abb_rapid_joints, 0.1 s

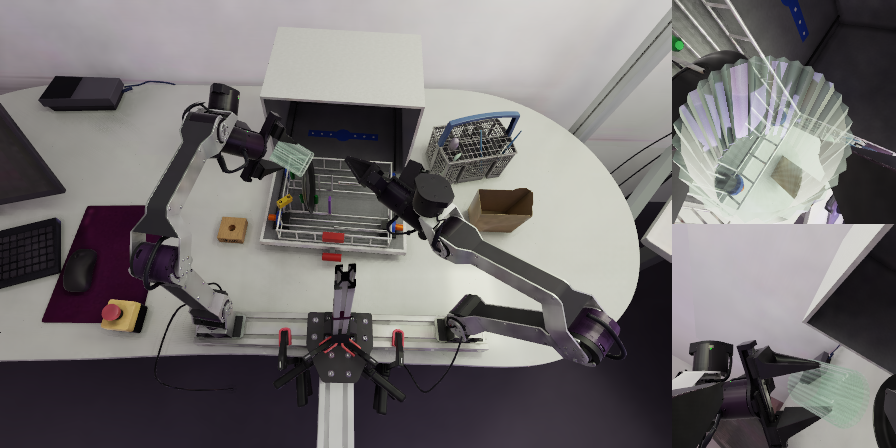R joints 45 61 40 18 -1 60, 270 -27 333, 70 71 -6, 32 -39 -86, 85. L joints -7 90 83 -54 39 -59, 356 134 269, 32 -66 -68, 50 -49 71, 65. Camera -188 14 920, 48 0 -88, 2 -100 1
T_ROB_R: MoveAbsJ [44.9,60.7,39.8,18.1,-1.4,59.9], vmax, fine, tool0;
T_ROB_R: g_MoveTo 85.1;
T_ROB_L: MoveAbsJ [-7.3,89.7,83.3,-53.9,38.9,-59.3], vmax, fine, tool0;
T_ROB_L: g_MoveTo 65.4;

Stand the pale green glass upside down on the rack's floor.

T_ROB_R: MoveAbsJ [45.0,61.0,40.4,17.4,-1.4,60.2], vmax, fine, tool0;
T_ROB_R: g_MoveTo 86.2;
T_ROB_L: MoveAbsJ [-8.0,88.0,80.6,-48.7,48.5,-63.9], vmax, fine, tool0;
T_ROB_L: g_MoveTo 24.8;
